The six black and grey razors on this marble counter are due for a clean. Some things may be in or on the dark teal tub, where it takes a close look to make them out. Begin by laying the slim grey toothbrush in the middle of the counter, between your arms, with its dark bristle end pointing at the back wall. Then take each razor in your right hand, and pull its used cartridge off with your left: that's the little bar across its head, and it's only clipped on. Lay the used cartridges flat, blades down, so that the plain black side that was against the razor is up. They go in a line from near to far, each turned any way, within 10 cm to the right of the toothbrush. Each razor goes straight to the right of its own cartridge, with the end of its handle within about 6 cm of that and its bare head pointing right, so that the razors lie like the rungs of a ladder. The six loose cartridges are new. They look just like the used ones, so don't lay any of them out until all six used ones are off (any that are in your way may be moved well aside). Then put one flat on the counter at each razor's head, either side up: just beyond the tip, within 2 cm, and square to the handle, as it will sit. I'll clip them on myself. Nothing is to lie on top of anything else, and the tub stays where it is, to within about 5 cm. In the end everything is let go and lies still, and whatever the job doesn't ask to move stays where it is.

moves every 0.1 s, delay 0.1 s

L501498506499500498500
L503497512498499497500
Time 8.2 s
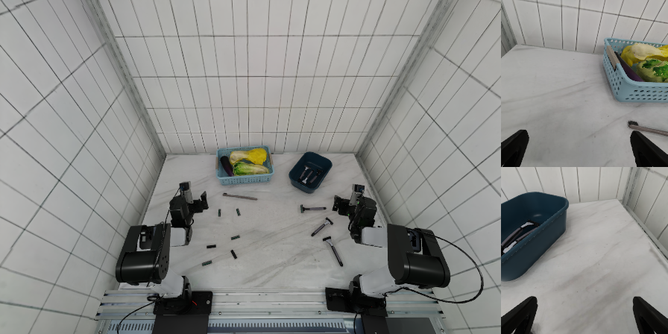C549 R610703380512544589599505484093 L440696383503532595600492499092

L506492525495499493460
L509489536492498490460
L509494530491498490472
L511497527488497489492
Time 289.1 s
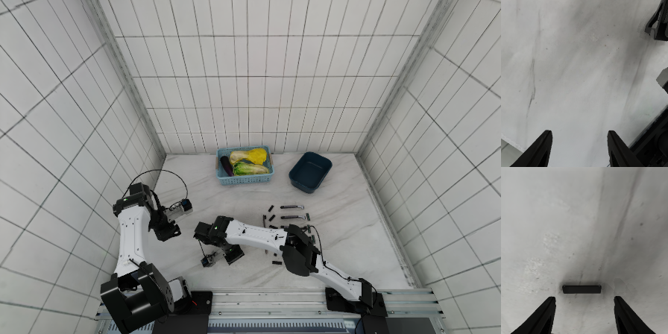C549 R485720324512599508449499586057 L433684335525595520556503417050

R501509499
R502509499
R502509499
R502507499
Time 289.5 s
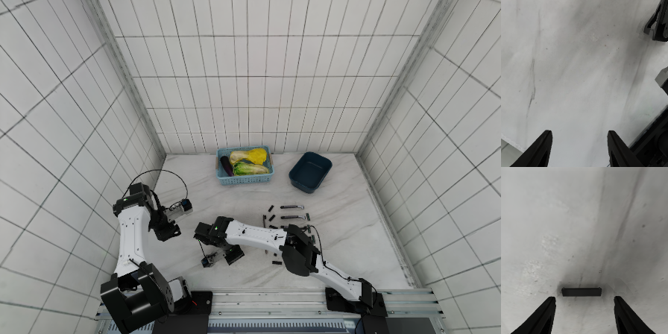C549 R485721324513599508449500586057 L433684335525595520556503417050

R501505500
R501502500
hold
hold
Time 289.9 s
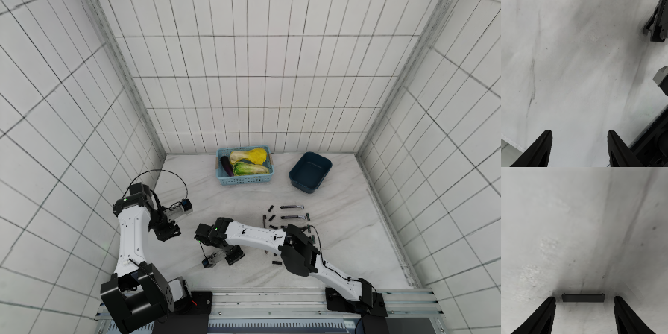C549 R485722324513599508449500586057 L433684335525595520556503417050

hold
R500500500500500499460
R500500500500500499460
R500500500500500500461
R499500500500500500463
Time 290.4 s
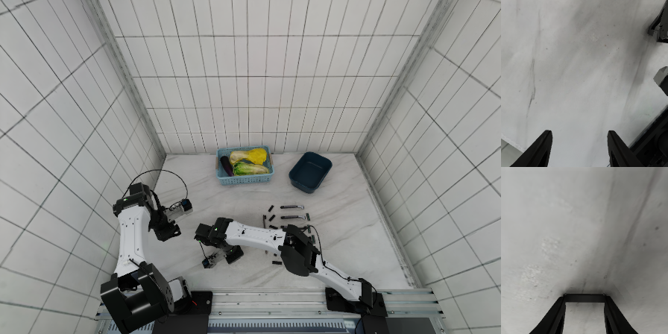C549 R485722323513599507449500586038 L433684335525595520556503417050

R499500500500500500463
R499500500500500500463
R499497501
R499493501501500501490
R503486508501501502490
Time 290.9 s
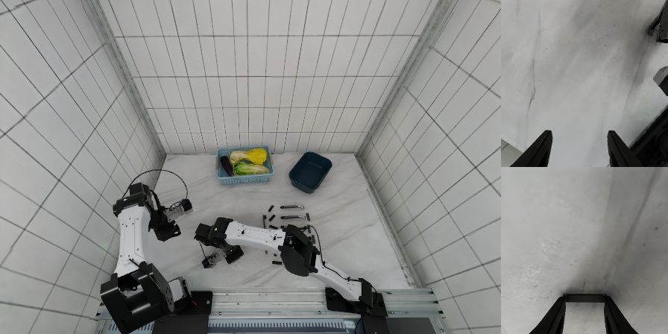C549 R485722323514599507449500586038 L433684335524595520556503417050

R508478515501502503490
R515472525502504503490
R521466533502505503490
R522462535502505504490
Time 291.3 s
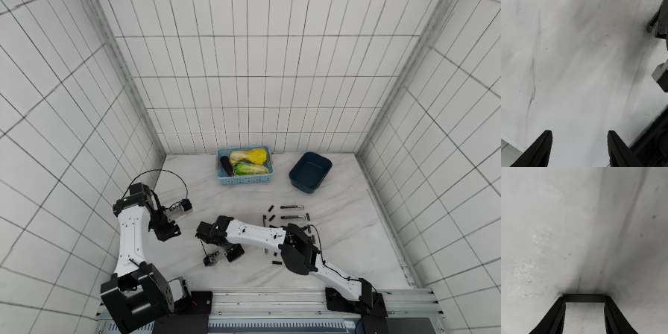C549 R487722326514599507451501587038 L433684335524595520556503417050

R523459536502505504490
R526460533502504503490
R529463532502504502490
R532465532502504502490
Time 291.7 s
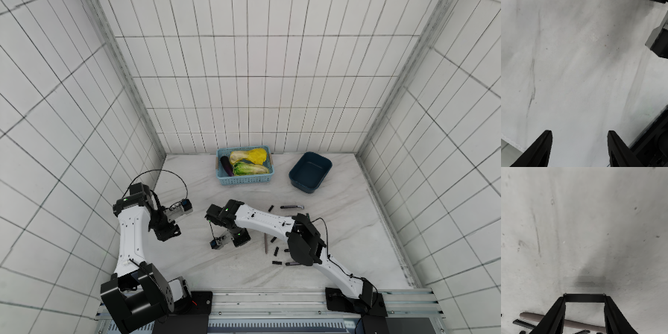C549 R493716338513599507458499591038 L433684335524595520556503417050

R534466532502504501490
R535466532502504502490
R536468531502504502490
R538469529502504502490
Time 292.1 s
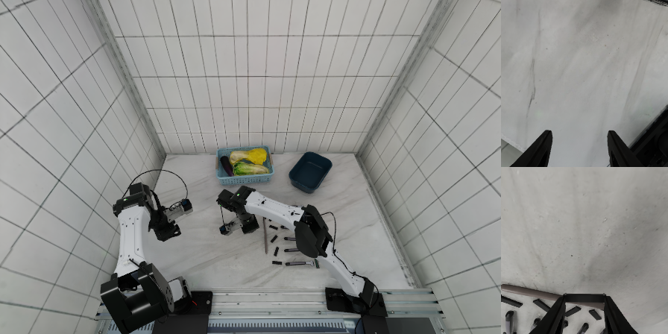C549 R503712349514599507465499594038 L433684335524595520556503417050

R538470529502504502490
R538473527503505502490
R539475526503505502490
R540477525503505501490
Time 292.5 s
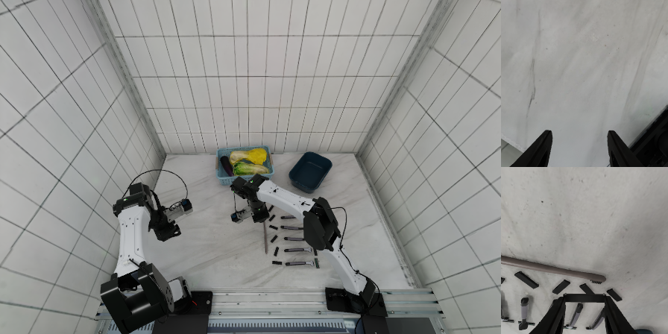C549 R515709358516599505472499596038 L433684335524595520556503417050

R539479526504504502490
R539481526504504503490
R540482525504504503490
R539484524505505503490
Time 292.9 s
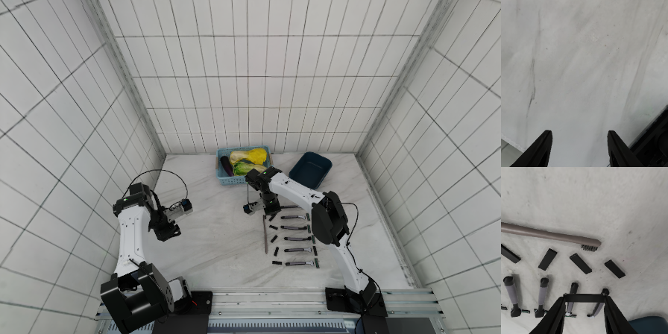C549 R529709366518598503481501598038 L433684335524595520556503417050

R539486522505505503490
R540488520505504503490
R540490519506504503490
R541492518506504503490
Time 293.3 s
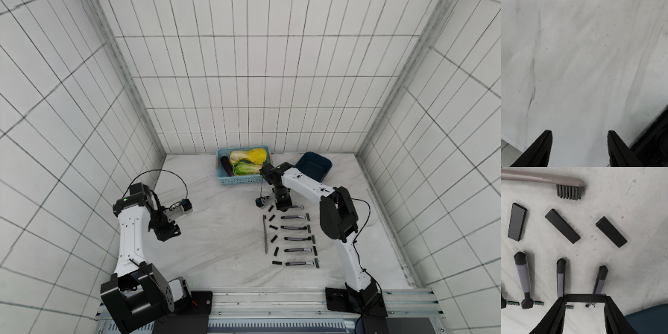C549 R541711371519598501488501599038 L433684335524595520556503417050

R540492517506505502490
R540494516507505502490
R540496514507505502490
R539496511506504502490
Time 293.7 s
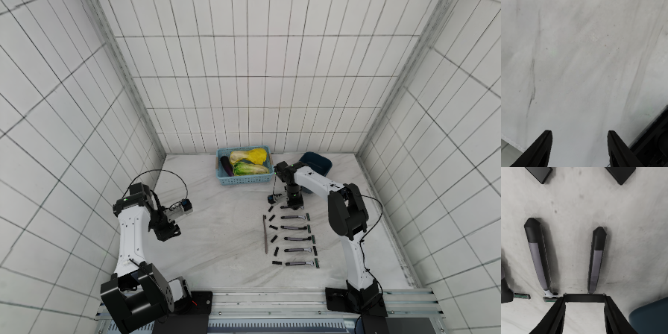C549 R557716375520598500496501600038 L433684335524595520556503417050

R525490510506502502490
R519490509506501502490
R516491507506500502490
R517493504505500502490
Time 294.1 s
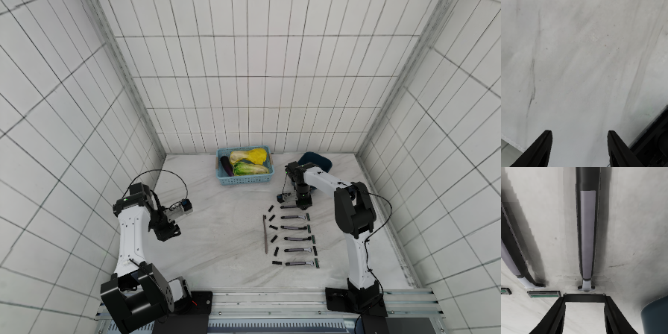C549 R564719376520598500500500600038 L433684335524595520556503417050

R517493504504501502490
R514492506504501502490
R509492505504500501490
R506493504503499501490
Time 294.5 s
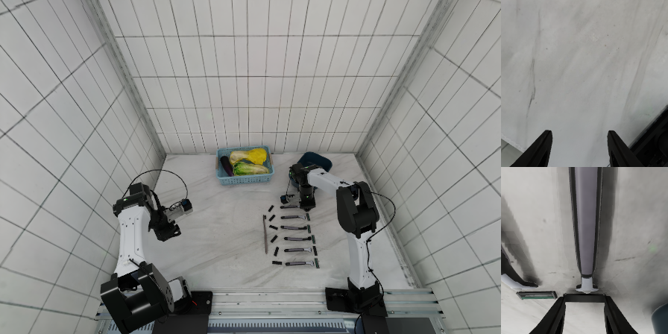C549 R569721377520598500502500600038 L433684335524595520556503417050

R505495502
R505496502501499501490
R505499501
R504499500
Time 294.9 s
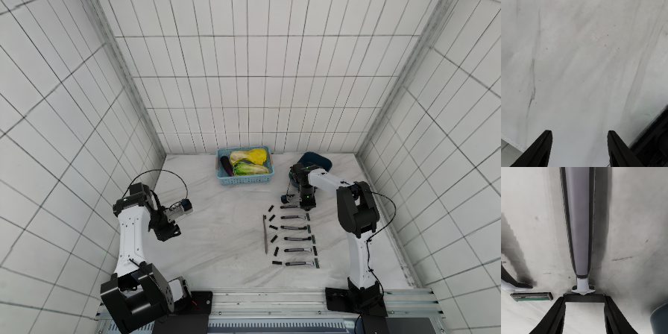C549 R569721377520598500502499600038 L433684335524595520556503417050

R503500500500500500490
R503499499
R503499499
R503498499
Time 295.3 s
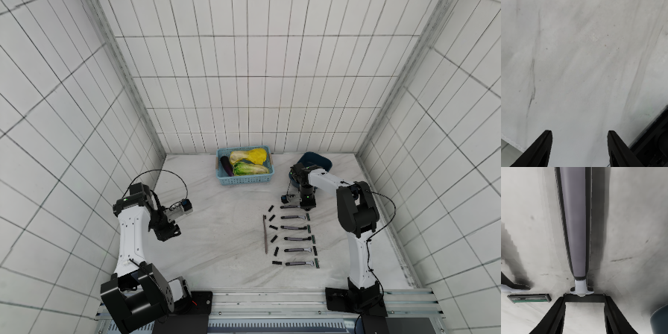C549 R569722377520598500502500600038 L433684335524595520556503417050

R503497499
R503497499
R503497499
R503497499
R503497499
R502498499
R500498499
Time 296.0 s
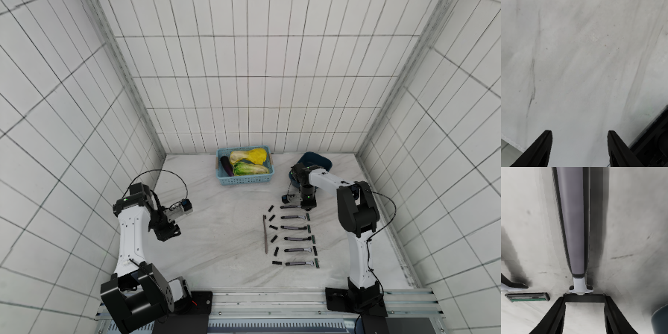C549 R570722378520598500502500600038 L433684335524595520556503417050

R500498499
R500498499
R500498499
R499498499
R499498500
R499498500
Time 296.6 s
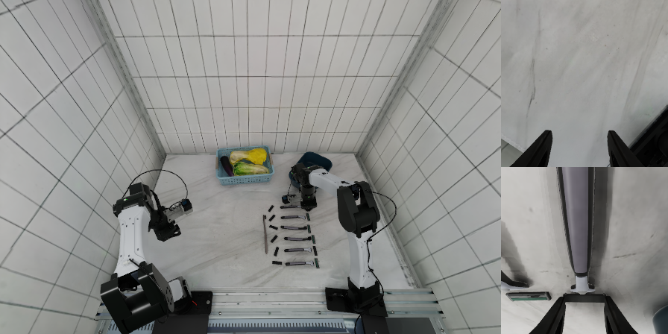C549 R570722377520598500502500600038 L433684335524595520556503417050

R499498500
R499498500
R499498500
R499498500
R499498501
R499498501
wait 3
R500499501500500500514
R500499501500500500508
R500499501500500500507
hold
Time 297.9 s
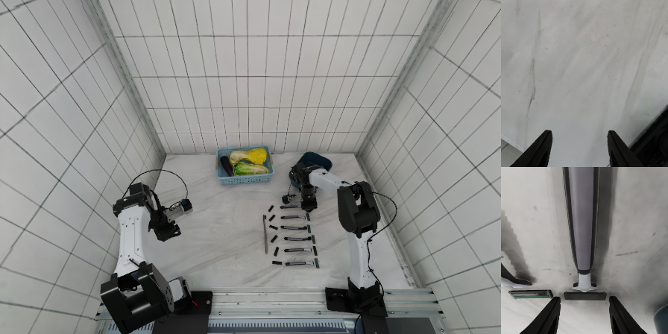C549 R570721377520598499502500600046 L433684335524595520556503417050

R499500502
R499500502
R499500502
R499496502502500501500
R499493502
R501485500504502502500
R504478498505503503500
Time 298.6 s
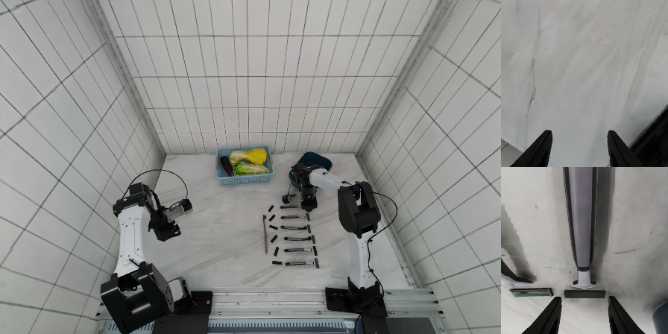C549 R570720377520598501502499600046 L433684335524595520556503417050

R512471491506508505505
R520470484505513507505
R528473476504519509500
R530476473503522511500
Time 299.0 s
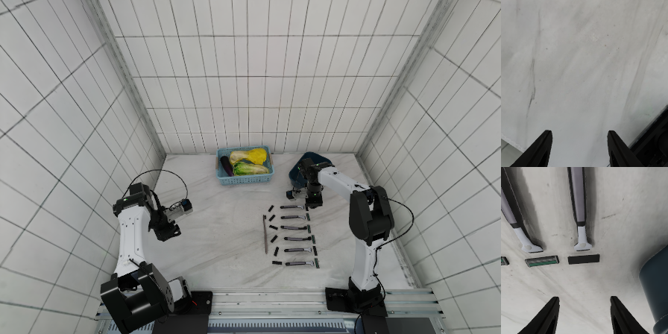C549 R574710376516598507509491599050 L433684335524595520556503417050

R528480469502524513500
R524483468502524513500
R514491476501518511500
R511493474501518511500
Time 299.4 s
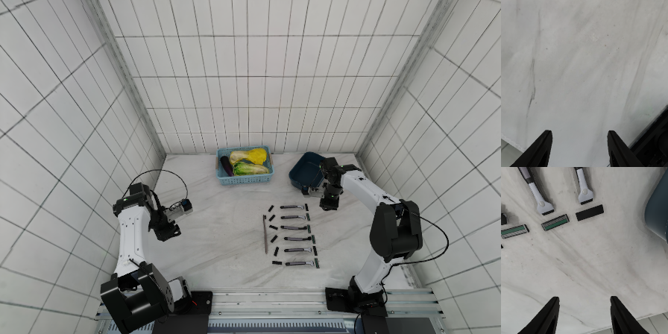C549 R586699366507599511535488593050 L433684335524595520556503417050

R512494472501519512500
R509498476501516510500
R510494476503517511500
R509494474503519512500
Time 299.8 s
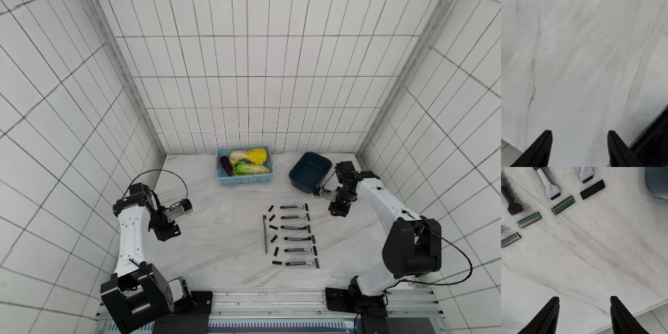C549 R590695358501599513551488585050 L433684335524595520556503417050

R510496466503522514500
R510495466504524515500
R503500476503517512500
R499503479502515512500
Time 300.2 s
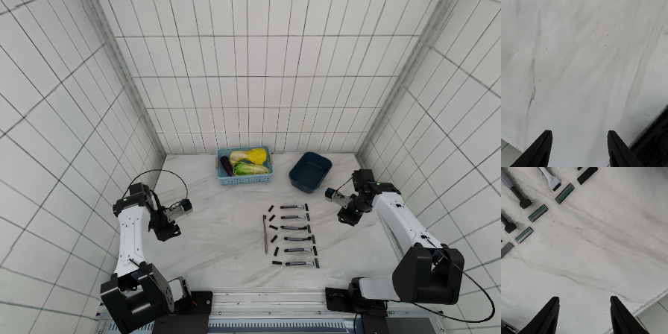C549 R595691347494598520569490572050 L433684335524595520556503417050

R498506482501514511500
R500506481502515511500
R499504488502511509500
R497505491502510508500
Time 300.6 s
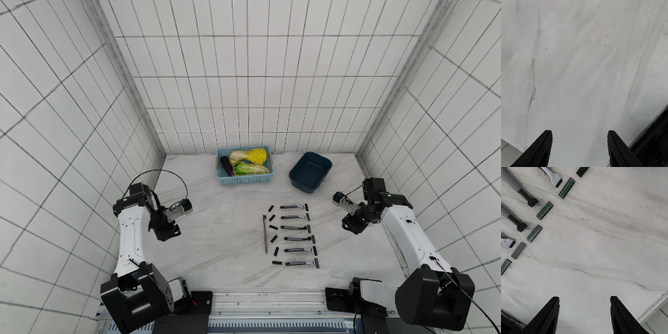C549 R596691341490597523578493562050 L433684335524595520556503417050

R497507492501508508500
R497508492501508507500
R498506493502508507500
R497505495501507507500
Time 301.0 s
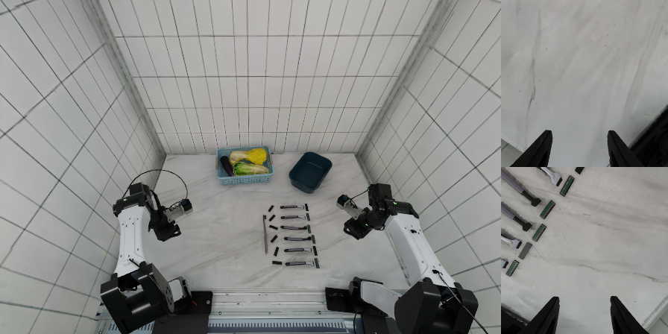C549 R596691337488596525582496557050 L433684335524595520556503417050

R497506494501507507500
R497507494501507507500
R496508495501505506500
R496506499500504505500
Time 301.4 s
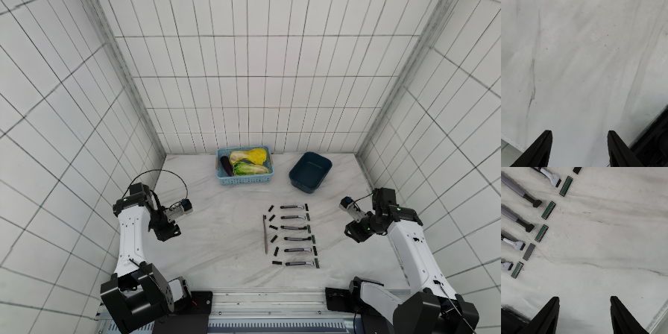C549 R597691334486595528586498550050 L433684335524595520556503417050

R496506502500502504500
R497506503499501503500
R497506503499501503500
R497506503499501503500
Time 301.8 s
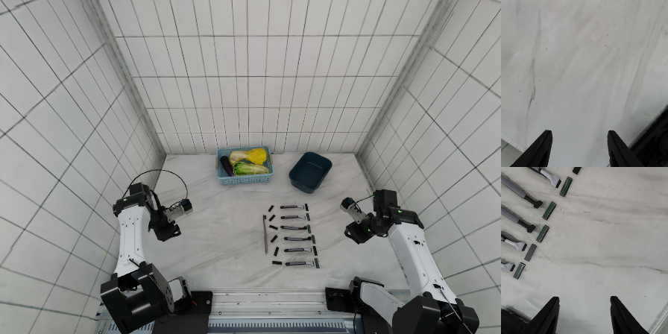C549 R596691334485595528587499550050 L433684335524595520556503417050

R497506503500501503500
R498505503
R500502503
R501500503
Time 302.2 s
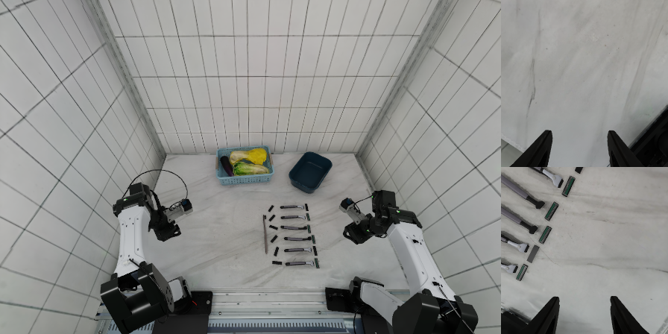C549 R595693334483595528587501549050 L433684335524595520556503417050

R501500502
hold
hold
hold
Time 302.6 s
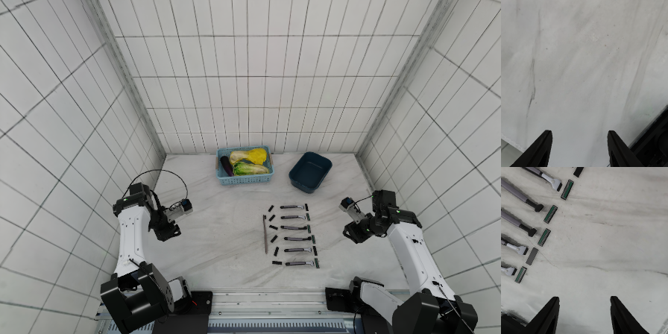C549 R596693335483594529587501549050 L433684335524595520556503417050

hold
hold
hold
hold
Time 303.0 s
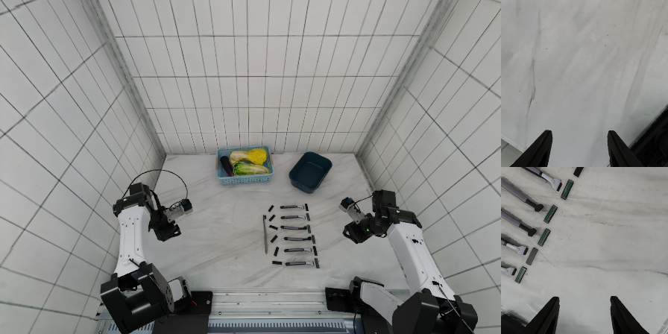C549 R596693335483594529587501549050 L433684335524595520556503417050

hold
hold
hold
hold
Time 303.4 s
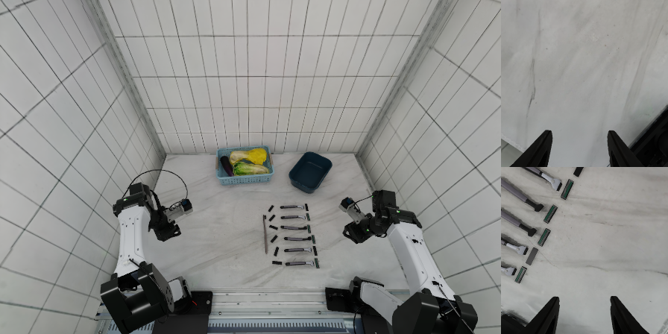C549 R596693335483594529587501549050 L433684335524595520556503417050

hold
hold
hold
hold
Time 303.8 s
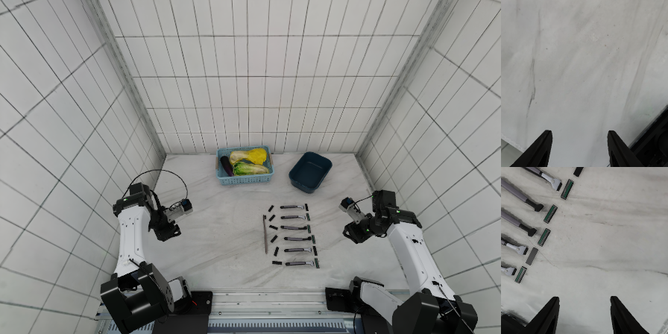C549 R596693335483594529587501549050 L433684335524595520556503417050

done
